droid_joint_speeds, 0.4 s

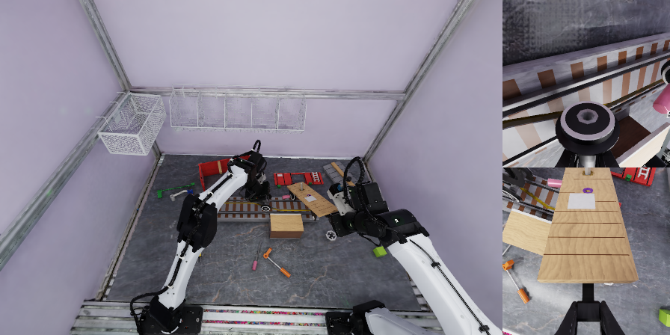R joints 16 67 69 -62 -2 -5, 268 -222 217, 46 17 -87, 35 -94 0, 20. L joints -29 137 124 -65 26 -27, 412 -7 87, -5 -48 -88, -6 -87 48, 15. Camera -51 50 859, 64 1 -77, 3 -100 1

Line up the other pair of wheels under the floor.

[0.00, 0.00, 0.00, 0.00, 0.00, 0.00, 1.00, 0.00, 0.00, 0.00, 0.00, 0.00, 0.00, 1.00]
